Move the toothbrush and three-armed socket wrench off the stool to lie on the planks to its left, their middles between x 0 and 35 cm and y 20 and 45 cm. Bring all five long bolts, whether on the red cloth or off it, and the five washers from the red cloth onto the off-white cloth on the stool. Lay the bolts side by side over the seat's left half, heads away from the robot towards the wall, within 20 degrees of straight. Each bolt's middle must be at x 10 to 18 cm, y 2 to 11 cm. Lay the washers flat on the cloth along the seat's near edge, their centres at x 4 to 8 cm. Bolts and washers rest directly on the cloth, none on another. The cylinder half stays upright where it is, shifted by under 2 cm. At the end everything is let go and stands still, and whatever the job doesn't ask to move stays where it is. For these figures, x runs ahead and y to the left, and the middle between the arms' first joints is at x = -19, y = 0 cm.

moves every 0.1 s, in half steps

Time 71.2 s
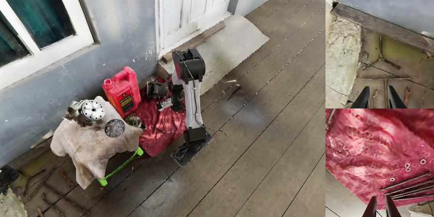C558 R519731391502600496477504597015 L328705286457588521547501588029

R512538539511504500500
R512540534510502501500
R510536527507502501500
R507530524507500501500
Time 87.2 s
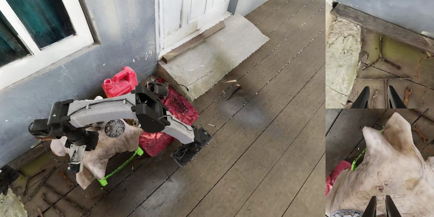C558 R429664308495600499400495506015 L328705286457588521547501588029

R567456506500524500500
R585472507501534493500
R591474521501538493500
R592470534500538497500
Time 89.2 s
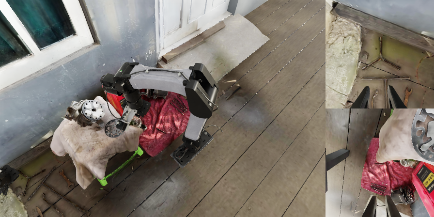C558 R477665344507600497414508550015 L328705286457588521547501588029

R523512551507506513500
R516514549509504514500
R519524555510506513500
R532536565510510513500
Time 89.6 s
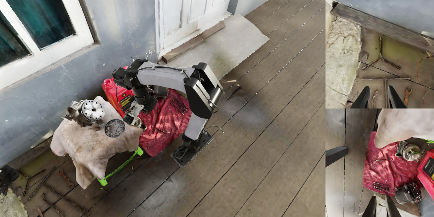C558 R482668351506600496417507555015 L328705286457588521547501588029

R519522549510506513500
R512524551513506513500
R512532556513508513500
R524546565513514510500
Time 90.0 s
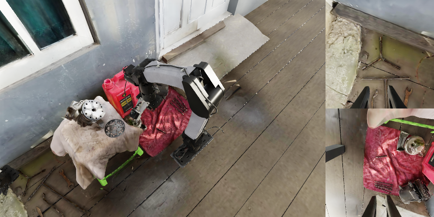C558 R488675359505600496422506562015 L328705286457588521547501588029

R516534552511510508500
R511542549513508507500
R512554554511510505500
R524568562511514503500
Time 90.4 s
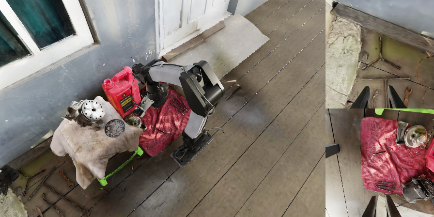C558 R491681364503600497426504567015 L328705286457588521547501588029

R516550552511510503500
R512548554513510504500
R512552556513512504500
R524568562511516503500
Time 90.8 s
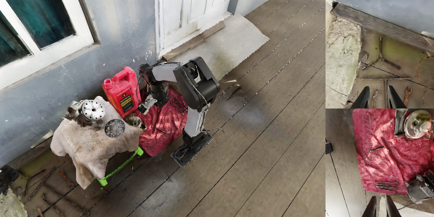C558 R496691372503600496433505574015 L328705286457588521547501588029

R516552549511510503500
R515550551513510501500
R515552556514512503500
R525568563513516501500
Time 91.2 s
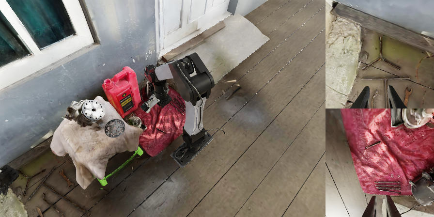C558 R499699378503600497439504579015 L328705286457588521547501588029

R521552551511512500500
R518550551513510501500
R518552556514512500500
R525566563511516500500
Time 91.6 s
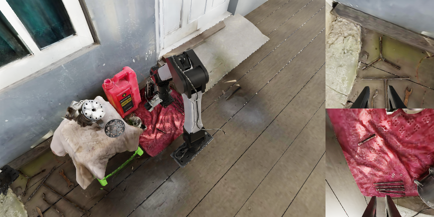C558 R503709383503600496445505584015 L328705286457588521547501588029

R519548552511512500500
R515544559516512501500
R511542572518512501500
R520558580516516501500
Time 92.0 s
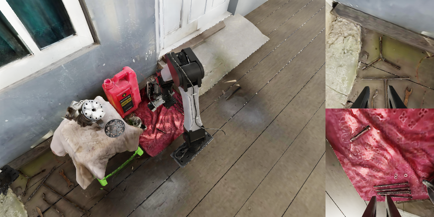C558 R507718388504600495452506587015 L328705286457588521547501588029

R515544568516512501500
R515544565516512501500
R514546566516512501500
R515558571516514501500
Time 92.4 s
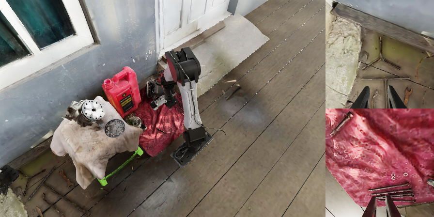C558 R510726393503600496457505590015 L328705286457588521547501588029

R515546559514512500500
R508538549513508501500
R503532545514504503500
R503534542513504504500
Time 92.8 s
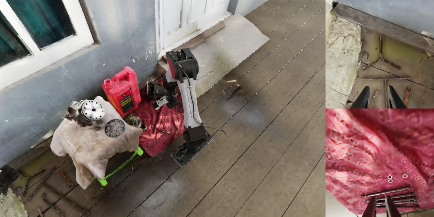C558 R512735398503600496461505592015 L328705286457588521547501588029

R505532535510502504500
R500526534510502504500
R496520533511500505500
R496516530511500505500
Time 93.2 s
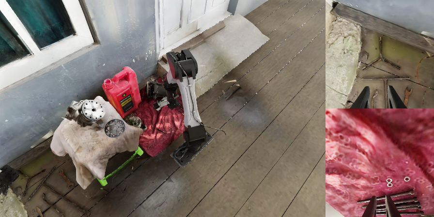C558 R513739400503600497463504593015 L328705286457588521547501588029

R496516527509500506500
R496516527509500506500
R495516528509500506500
R493510524509500506500
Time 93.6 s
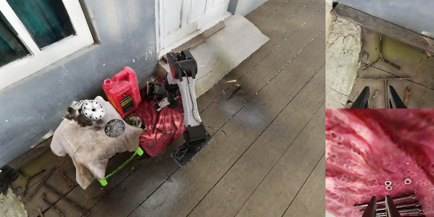C558 R514742401502600497463504593015 L328705286457588521547501588029

R492504523509500506500
R493500521509500506500
R493500521507500504500
R495500520507500504500
